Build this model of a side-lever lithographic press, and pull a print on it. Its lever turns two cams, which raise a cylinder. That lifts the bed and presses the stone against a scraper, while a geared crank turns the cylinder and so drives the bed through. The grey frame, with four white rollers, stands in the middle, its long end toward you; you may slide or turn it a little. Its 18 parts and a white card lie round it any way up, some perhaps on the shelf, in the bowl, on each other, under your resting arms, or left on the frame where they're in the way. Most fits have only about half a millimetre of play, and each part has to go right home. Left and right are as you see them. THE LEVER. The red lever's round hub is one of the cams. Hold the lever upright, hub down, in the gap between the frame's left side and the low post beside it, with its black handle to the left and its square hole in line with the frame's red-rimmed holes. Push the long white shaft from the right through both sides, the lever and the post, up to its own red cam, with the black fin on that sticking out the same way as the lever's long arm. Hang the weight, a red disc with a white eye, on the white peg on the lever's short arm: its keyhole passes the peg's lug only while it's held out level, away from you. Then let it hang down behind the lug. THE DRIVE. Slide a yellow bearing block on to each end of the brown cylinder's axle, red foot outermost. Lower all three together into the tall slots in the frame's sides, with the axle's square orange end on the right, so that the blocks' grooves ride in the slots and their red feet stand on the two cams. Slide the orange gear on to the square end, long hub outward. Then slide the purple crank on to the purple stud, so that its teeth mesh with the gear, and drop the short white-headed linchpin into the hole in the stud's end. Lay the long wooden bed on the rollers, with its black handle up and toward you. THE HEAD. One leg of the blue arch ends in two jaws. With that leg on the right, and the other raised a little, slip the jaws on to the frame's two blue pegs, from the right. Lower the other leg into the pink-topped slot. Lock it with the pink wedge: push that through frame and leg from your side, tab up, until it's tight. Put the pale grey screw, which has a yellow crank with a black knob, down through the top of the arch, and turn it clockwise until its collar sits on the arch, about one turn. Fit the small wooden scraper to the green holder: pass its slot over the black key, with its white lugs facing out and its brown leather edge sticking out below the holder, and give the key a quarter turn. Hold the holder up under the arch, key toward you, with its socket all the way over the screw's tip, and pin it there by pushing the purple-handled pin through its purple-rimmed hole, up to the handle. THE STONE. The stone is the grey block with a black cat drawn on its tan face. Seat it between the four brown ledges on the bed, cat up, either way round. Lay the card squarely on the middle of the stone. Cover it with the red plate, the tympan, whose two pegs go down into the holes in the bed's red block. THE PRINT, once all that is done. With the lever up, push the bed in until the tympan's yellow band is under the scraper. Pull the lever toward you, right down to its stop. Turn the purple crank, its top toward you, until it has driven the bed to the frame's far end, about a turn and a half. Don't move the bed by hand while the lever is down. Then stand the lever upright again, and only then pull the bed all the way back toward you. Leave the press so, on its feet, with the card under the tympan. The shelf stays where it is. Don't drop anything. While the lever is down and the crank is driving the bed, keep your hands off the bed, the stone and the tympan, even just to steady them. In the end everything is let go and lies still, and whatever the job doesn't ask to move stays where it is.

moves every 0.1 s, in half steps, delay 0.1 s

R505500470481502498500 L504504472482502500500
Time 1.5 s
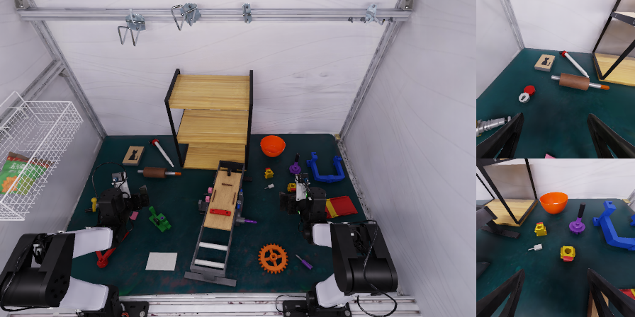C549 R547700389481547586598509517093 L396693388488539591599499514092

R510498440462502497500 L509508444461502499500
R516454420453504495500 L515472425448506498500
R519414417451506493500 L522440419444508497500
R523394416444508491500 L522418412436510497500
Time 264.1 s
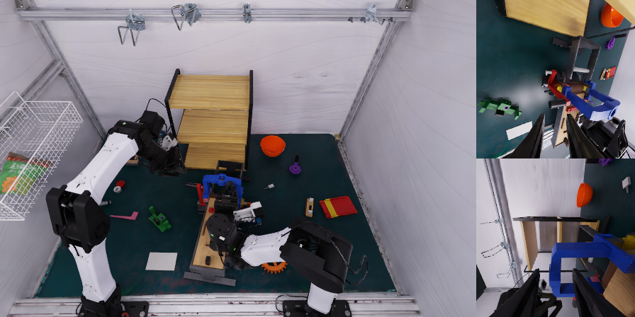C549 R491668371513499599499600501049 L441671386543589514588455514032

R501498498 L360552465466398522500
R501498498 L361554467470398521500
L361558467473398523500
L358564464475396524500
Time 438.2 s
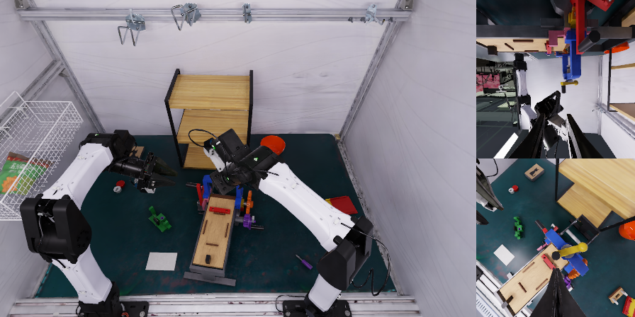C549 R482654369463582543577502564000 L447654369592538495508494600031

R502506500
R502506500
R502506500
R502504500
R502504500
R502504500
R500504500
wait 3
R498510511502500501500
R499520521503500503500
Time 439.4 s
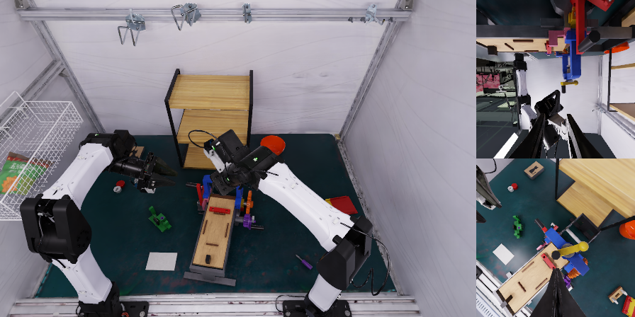C549 R482655369463583542577501564000 L447654369592538495508494600031

R498530519
R495528514503500505500
R480514509503500505500
R467494510506498507500
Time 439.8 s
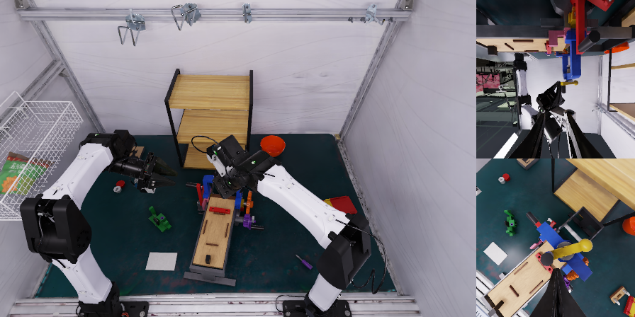C549 R484663370466585541577500563000 L447654369592538495508494600031

R459484516506498507500
R455482519506498507500
R456476521506498509500
R462476521506500509500
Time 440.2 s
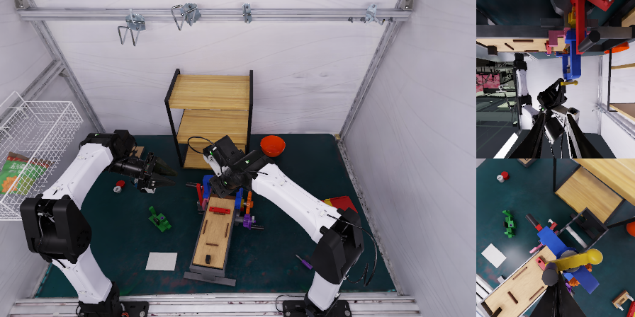C549 R480665373466585540577500564000 L447654369592538495508494600031

R470474530506500509500
R475478535506500507500
R484480537506500507500
R488480536506498507500
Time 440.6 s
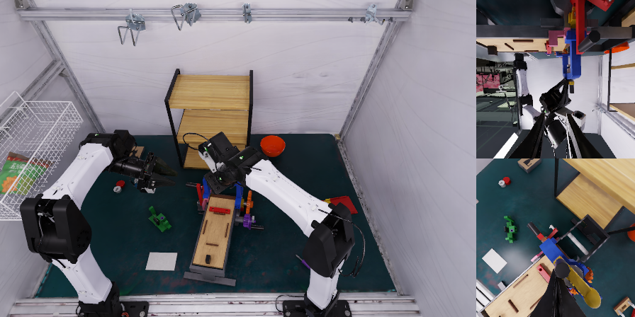C549 R476664377465584541576501564000 L447654369592538495508494600031

R499482537503500505500
R506486542
R514488542
R521492538
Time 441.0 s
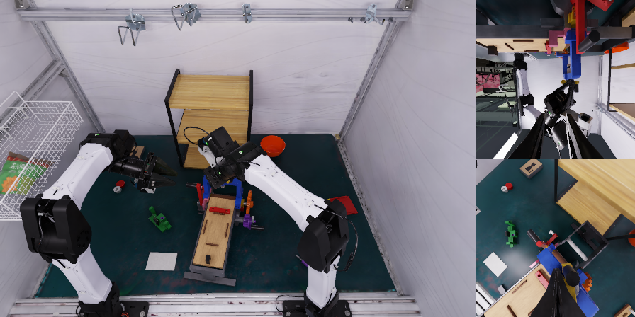C549 R476663381462583541576503565000 L447654369592538495508494600031

R521494536
R522498542
R532498542505506497500
R538500532503506495500
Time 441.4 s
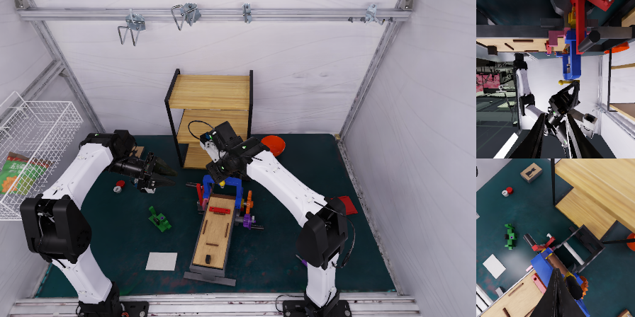C549 R478662386461582541576504565000 L447654369592538495508494600031

R528500514501504496500
R526500512501506496500
R526502512503506495500
R526500512503506495500
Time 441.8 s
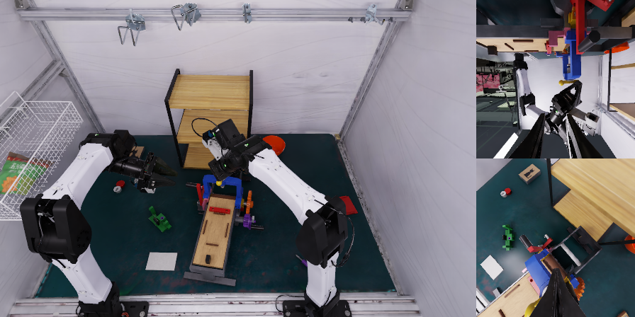C549 R478662386460582541575504566000 L447654369592538495508494600031

R526502512503506495500
R526500512501508496500
R526500512501508496500
R525500510501508496500
